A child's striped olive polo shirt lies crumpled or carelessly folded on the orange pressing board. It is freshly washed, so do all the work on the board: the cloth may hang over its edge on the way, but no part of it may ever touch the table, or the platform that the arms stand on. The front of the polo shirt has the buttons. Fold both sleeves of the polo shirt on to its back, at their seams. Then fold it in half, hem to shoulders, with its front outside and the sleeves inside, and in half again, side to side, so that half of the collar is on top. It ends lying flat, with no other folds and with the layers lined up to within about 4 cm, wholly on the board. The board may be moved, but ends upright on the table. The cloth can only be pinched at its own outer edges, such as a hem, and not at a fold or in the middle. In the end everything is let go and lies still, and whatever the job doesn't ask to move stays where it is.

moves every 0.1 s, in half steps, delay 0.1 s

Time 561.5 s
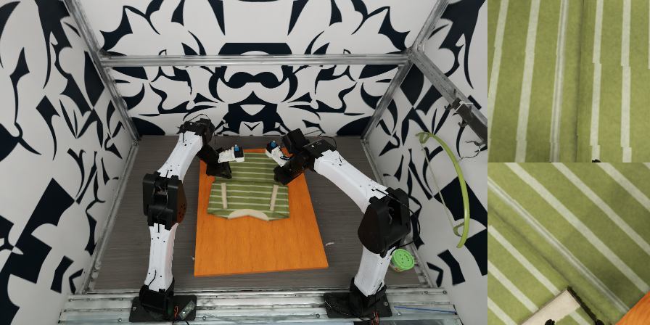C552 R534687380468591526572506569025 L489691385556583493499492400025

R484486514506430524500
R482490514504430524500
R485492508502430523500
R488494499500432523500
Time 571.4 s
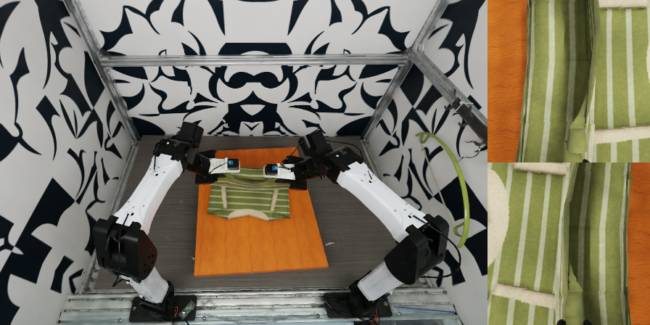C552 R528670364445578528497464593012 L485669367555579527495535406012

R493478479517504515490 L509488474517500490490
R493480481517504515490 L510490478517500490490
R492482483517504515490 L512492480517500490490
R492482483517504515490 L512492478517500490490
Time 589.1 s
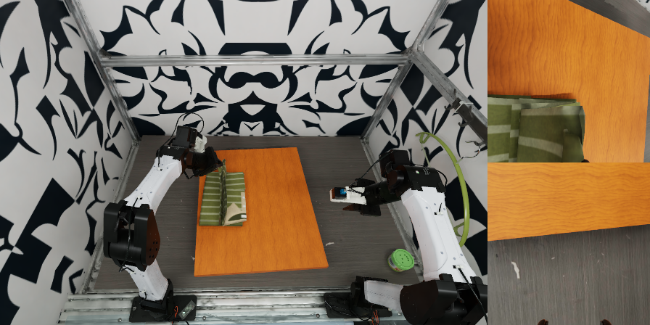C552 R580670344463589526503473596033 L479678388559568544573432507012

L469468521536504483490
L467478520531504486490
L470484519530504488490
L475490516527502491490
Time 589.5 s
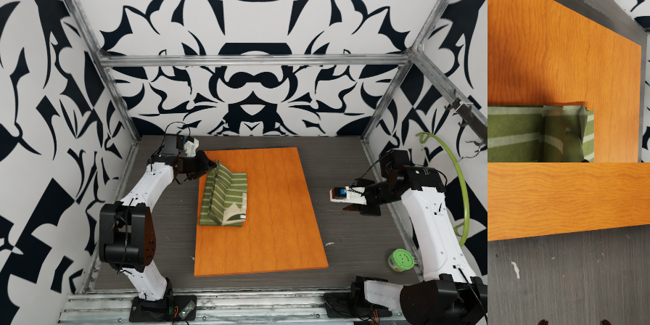C552 R580670344463589526503473596033 L473681389565560547566425505012

L479496515526502495490
L483494516525502499490
L487490515522502502490
L489490516520500502490
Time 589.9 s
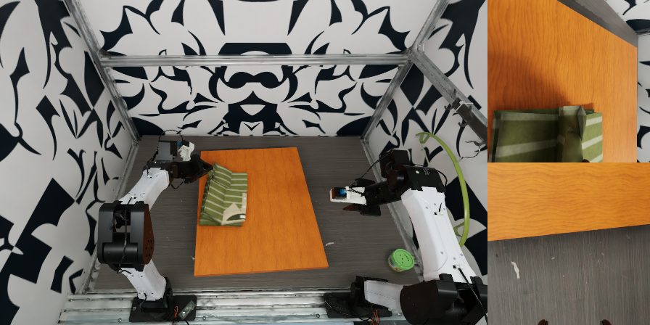C552 R580670344463589526503473596033 L471685389567557547563422504012

L491480518525502501490
L490468522527502499490
L491462526530502498490
L492460527532502498490
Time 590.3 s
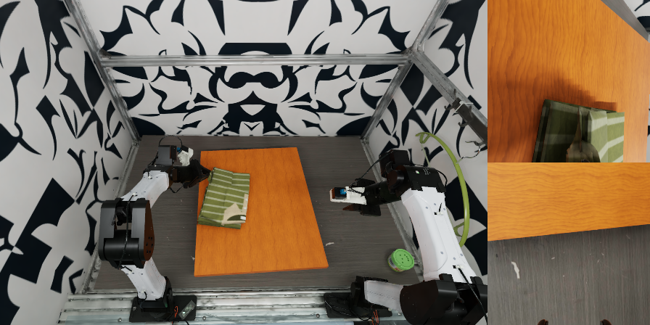C552 R580670344463589526503473596033 L469691388567558546563422507012

L493464525532502498490
L495460526531502500490
L497454526529502500525
L497452524529502502525
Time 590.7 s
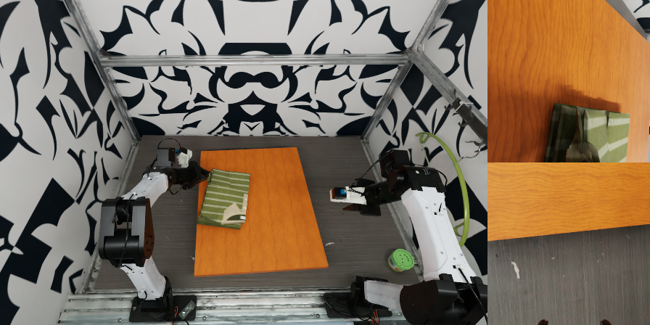C552 R580670344463589526503473596033 L468693388568557546562421506016

L497452524529502502519
L497450524529502502500
L497450524529502502500
L498452522527502501500
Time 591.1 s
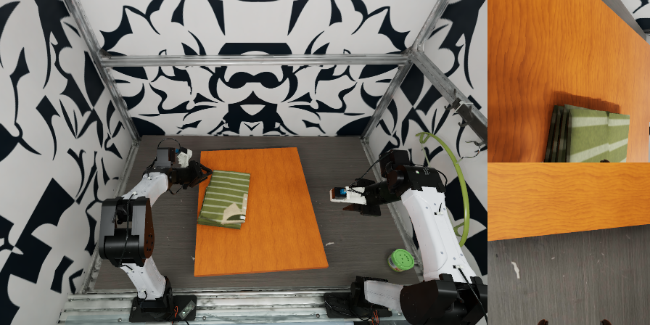C552 R580670344463589526503473596033 L468692389568556547562421504035

L499456518523502500500
L501462513518502501500
L500468508515500500500
L501478504508500500500
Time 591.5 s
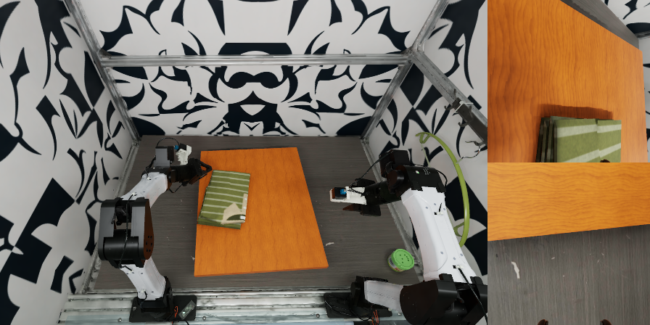C552 R580670344463589526503473596033 L468688391568552552562422497035

L499492502
hold
L501506498
L501506498
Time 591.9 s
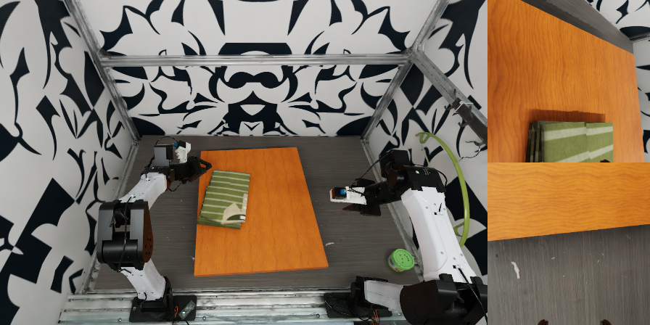C552 R580670344463589526503473596033 L468686392568551553562422495035

L501506498
L501506498
L501506498
L501506498
L501506498
L501506498
L501506498
L478480475495500505500
L457456453492500508500
L445434431486500519500
L446414419484502527500
L456428413481504532500
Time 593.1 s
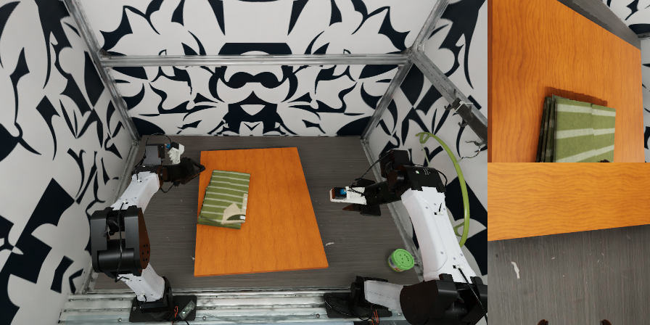C552 R580670344463589526503473596033 L461678385564557551566425500035

L458462412474504532500
L459492416469502531500
L468506437475502522500
L471502446480502521500
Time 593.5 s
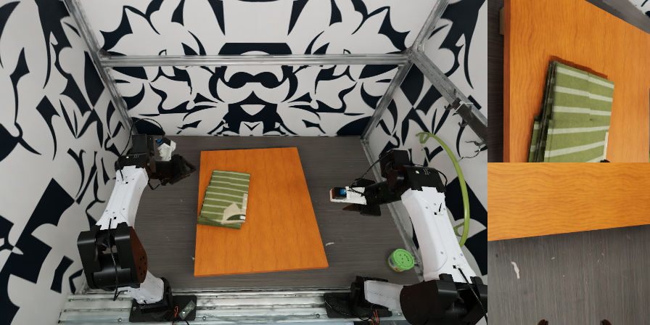C552 R580670344463589526503473596033 L456672375557569544575434506035

L474496453486500519500
L472486459491500518500
L474482466493500517500
L477482471494500515500
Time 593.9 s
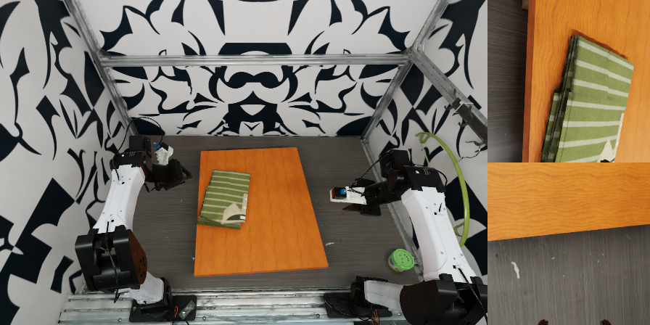C552 R580670344463589526503473596033 L453673369553576538579440510035

L480486476494500513500
L480488476494500513500
L480486476496500513500
L481484478497500512500
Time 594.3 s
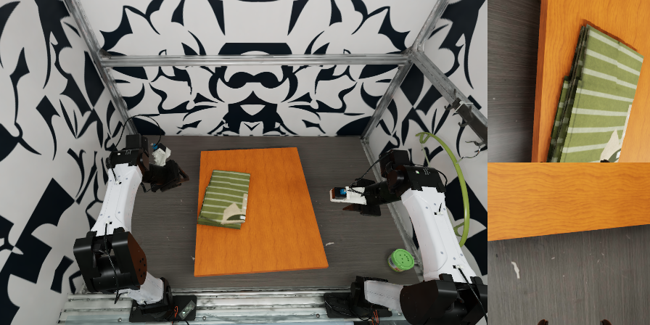C552 R580670344463589526503473596033 L451672366550579535581443512035

L484486481499500510500
L487486488500500508500
L490488491502500507500
L491488493502500507500
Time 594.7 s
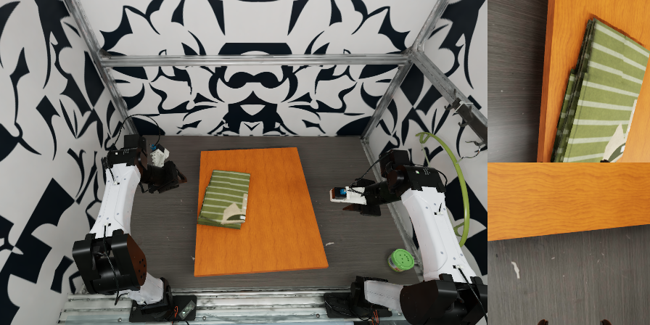C552 R580670344463589526503473596033 L450671365548581534582445513035

L493488496502500507500
L493490496503500505500
L495490496
L497494497
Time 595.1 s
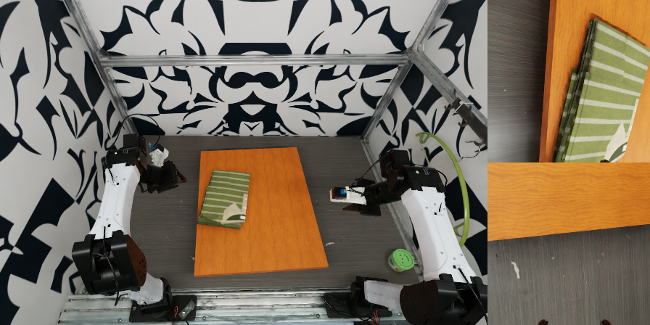C552 R580670344463589526503473596033 L449671364547581535583446512035

L498496499
hold
hold
hold
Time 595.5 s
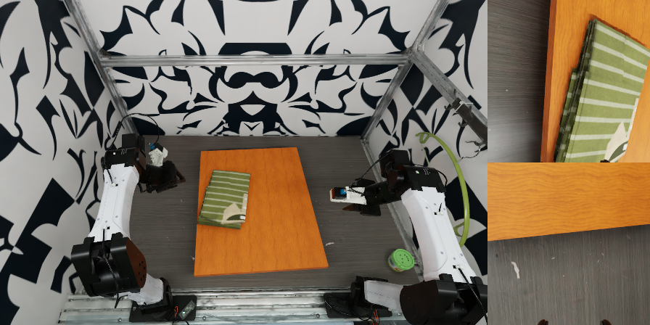C552 R580670344463589526503473596033 L449670364546581535584447512035

hold
L505532497501504513484
L510562493504508524484
L513574489507508529491
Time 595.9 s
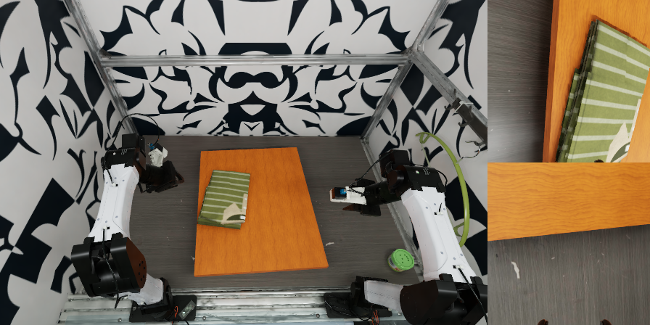C552 R580670344463589526503473596033 L449673363543583535586450512020

L517580492509512534486
L513578504515510537486
L510570509516508533495
L513568514513506527496
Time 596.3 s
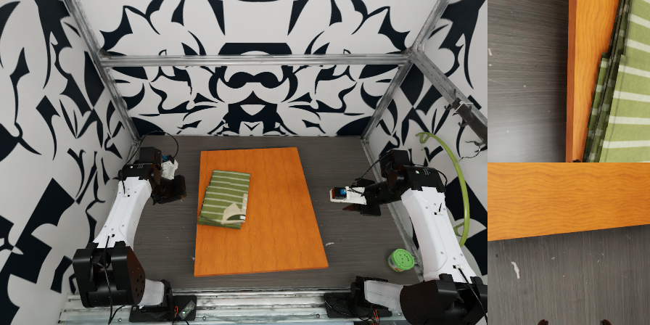C552 R580670344463589526503473596033 L453686359532589532593465504002

L513562520513502520500
L523556521511500513500
L530550521509498507500
L538534521507496504500
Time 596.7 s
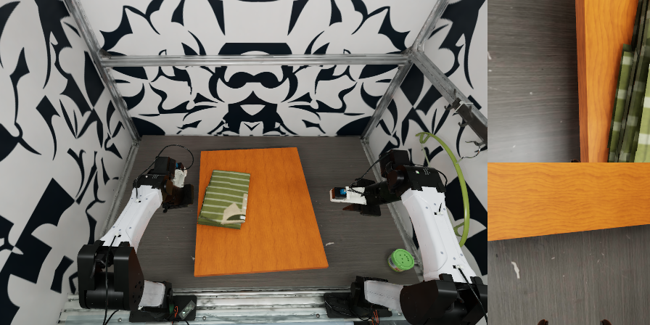C552 R580670344463589526503473596033 L456694360526590535596473500000

L543524518506496502500
L544520512
L540522507498494499500
L536524504496494499500
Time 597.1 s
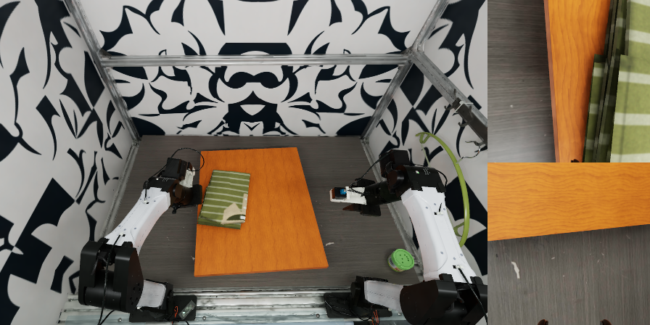C552 R580670344463589526503473596033 L462694362526589538596473498000

L536524504496494501500
L534520505498494501500
L531516507
L529514508
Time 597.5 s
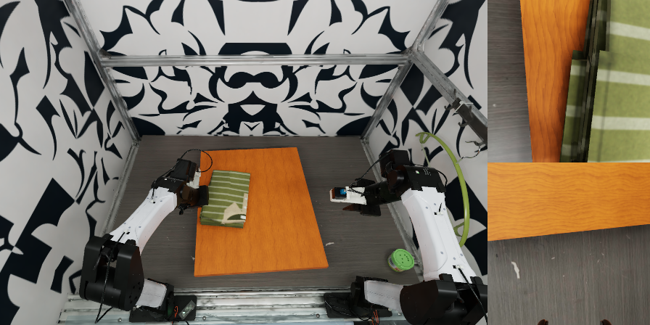C552 R580670344463589526503473596033 L467696361524590537597474499000

L526512509
L526510509
L528508510
L526506509
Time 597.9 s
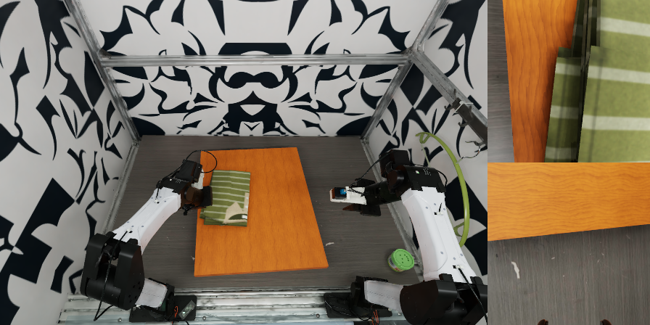C552 R580670344463589526503473596033 L469697361523590537597475501000

L522506510
L516506511
L514508510
L514506510
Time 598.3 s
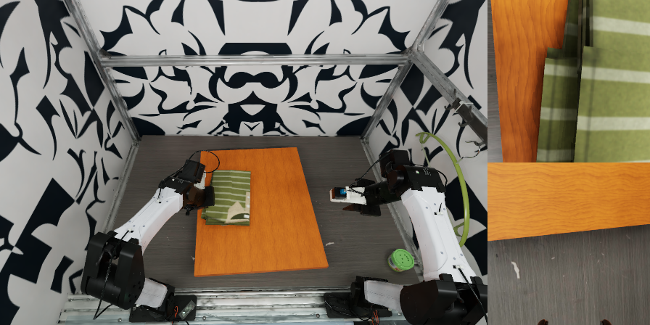C552 R580670344463589526503473596033 L470697361523590537597475501000

L514506510
L512506510
L507506504
L502506501
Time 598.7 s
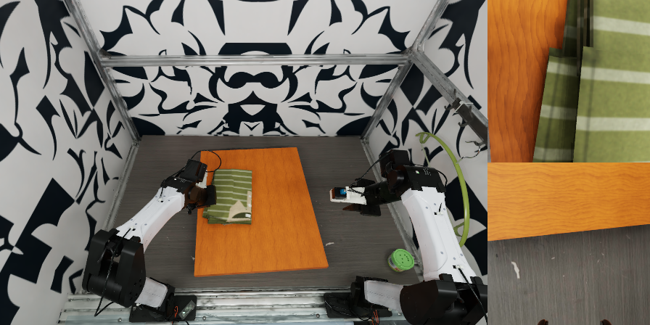C552 R580670344463589526503473596033 L472697362524589538596473501000

L501506498
L499506496
L499506496
L499506496
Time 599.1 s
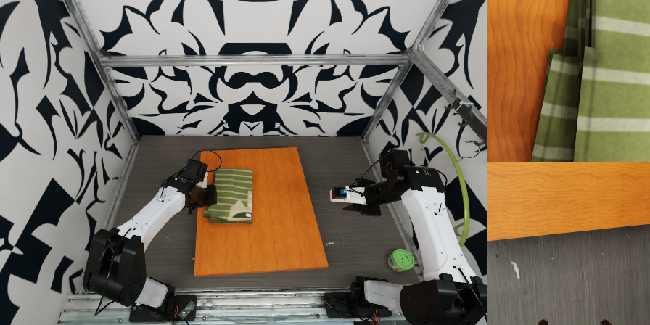C552 R580670344463589526503473596033 L472697363524589538596473501000

L499504496
L499504496
L499504496
L497504495
L497504495
L499504496
L497504495
L490474493498500499514
L482446489498500499506
L464412488498500499514
L448382494504500499509
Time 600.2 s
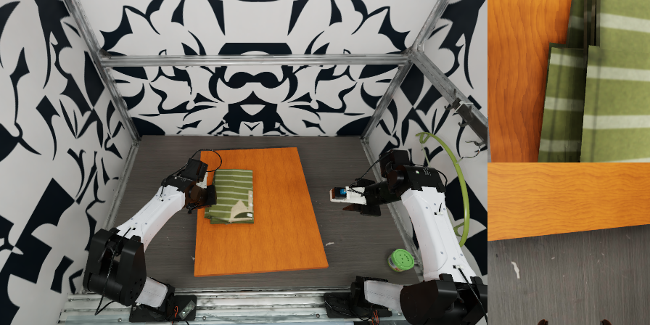C552 R580670344463589526503473596033 L471694361523591535597475502009

L422376491507502498518
L407384483505504497511
L394400477501506498515
L393408474499508498509
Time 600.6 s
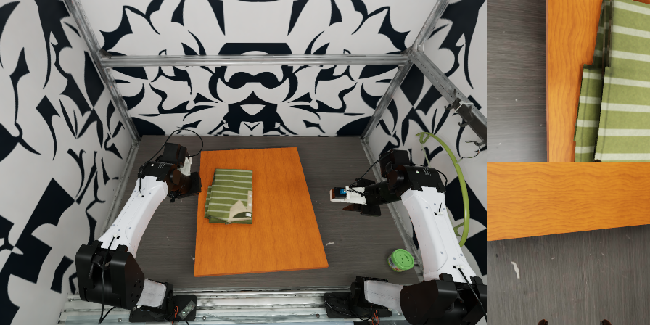C552 R580670344463589526503473596033 L456677363522590538596474506031

L434436475499512498505
L475466478499514498500
L507490481497514497500
L510492488499510496500
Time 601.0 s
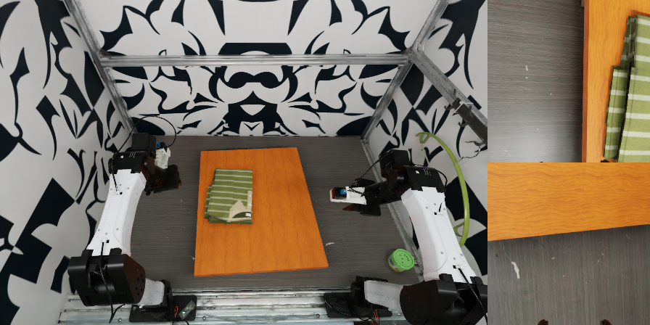C552 R580670344463589526503473596033 L446670361522590537597475505035

L507488496503506497500
L507486498505506497500
L504486501505504497500
L502486501
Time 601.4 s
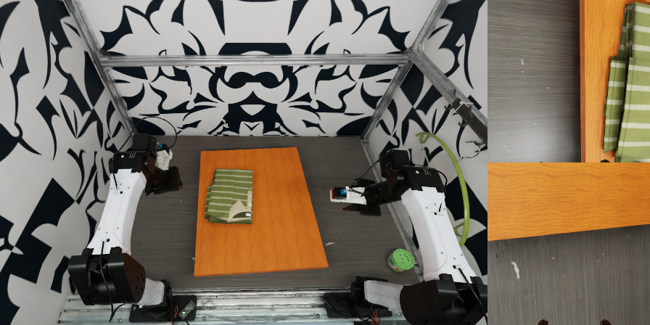C552 R580670344463589526503473596033 L447671360524590535596474502035

L499486502
L500490500
L500494500
L498496499
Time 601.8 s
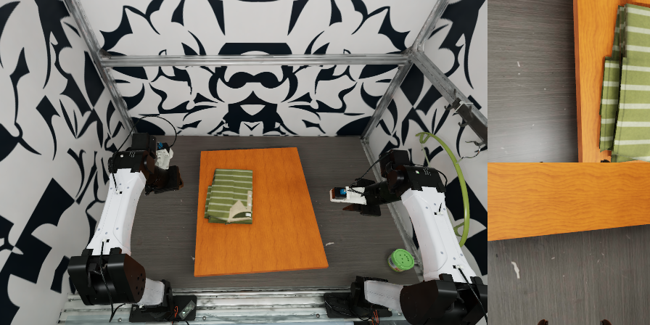C552 R580670344463589526503473596033 L447669360525590536596473501035

L498496499
L498496499
hold
hold
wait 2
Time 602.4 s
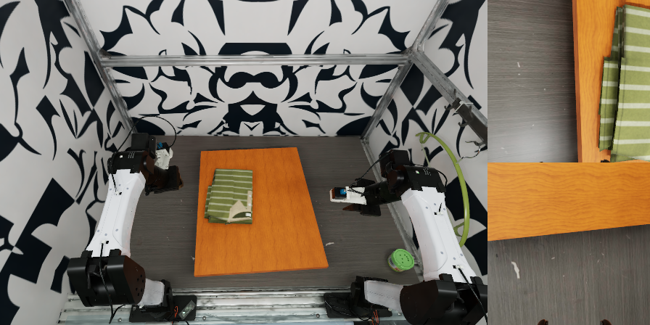C552 R580670344463589526503473596033 L447669360525590537596473501035

hold
hold
hold
hold
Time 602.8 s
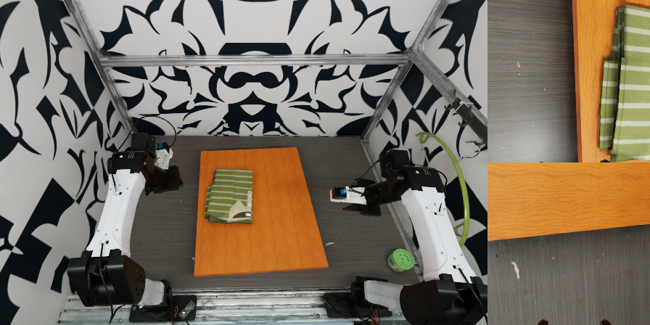C552 R580670344463589526503473596033 L447669360525590537596473501035

hold
hold
hold
hold
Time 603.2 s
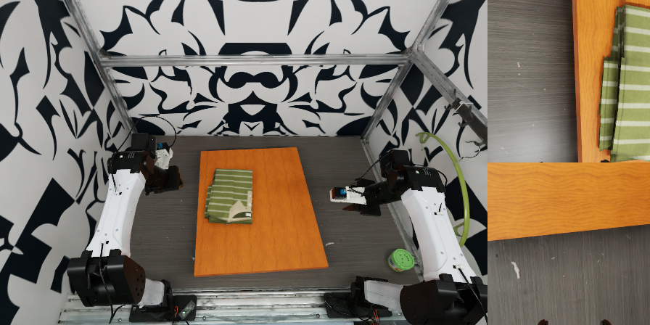C552 R580670344463589526503473596033 L447669360525590537596473501035

hold
hold
hold
hold
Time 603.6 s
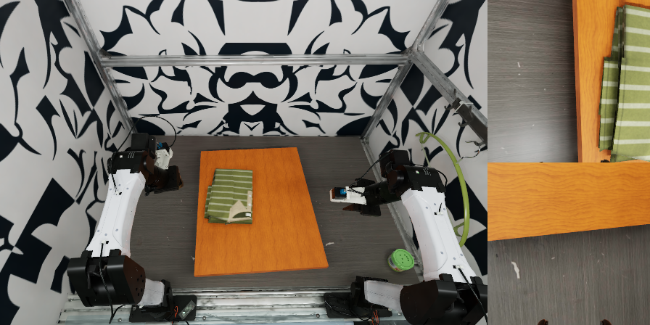C552 R580670344463589526503473596033 L447669360525590537596473501035

done
